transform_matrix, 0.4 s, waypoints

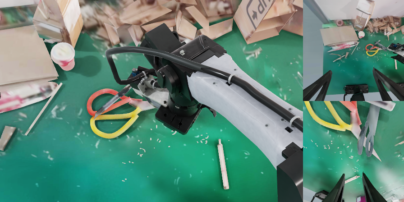R 295 -62 78, 1 0 -100, 82 -58 1, 36. L 270 267 314, 49 -2 -87, -1 -100 1, 92. Camera 53 14 803, 36 -3 -93, -7 -100 0
right matrix: 0.577 0.817 0.009 0.295 0.817 -0.577 0.001 -0.062 0.006 0.006 -1.000 0.078; gripper: 0.036
left matrix: 0.870 -0.007 0.493 0.270 0.001 -1.000 -0.016 0.267 0.493 0.014 -0.870 0.314; gripper: 0.092

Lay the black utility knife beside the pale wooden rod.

right matrix: -0.283 0.959 0.013 0.375 0.959 0.283 0.001 0.017 -0.003 0.013 -1.000 0.076; gripper: 0.037
left matrix: 0.870 -0.007 0.493 0.271 0.001 -1.000 -0.016 0.267 0.493 0.014 -0.870 0.314
